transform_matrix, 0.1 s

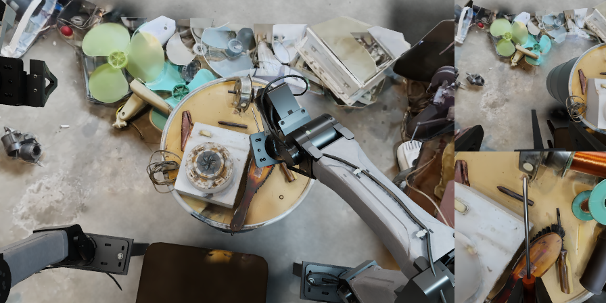R 265 -77 106, 20 23 -95, 38 -91 -14, 13. L 273 344 304, 45 -1 -89, 0 -100 2, 92. Camera 53 -21 822, 26 3 -97, 12 -99 0
right matrix: 0.901 0.384 0.200 0.265 0.339 -0.913 0.226 -0.077 0.269 -0.136 -0.954 0.106; gripper: 0.013
left matrix: 0.892 -0.001 0.452 0.273 0.006 -1.000 -0.014 0.344 0.452 0.015 -0.892 0.304; gripper: 0.092

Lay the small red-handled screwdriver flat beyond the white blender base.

right matrix: 0.783 0.599 0.167 0.288 0.554 -0.794 0.249 -0.057 0.282 -0.103 -0.954 0.114; gripper: 0.000
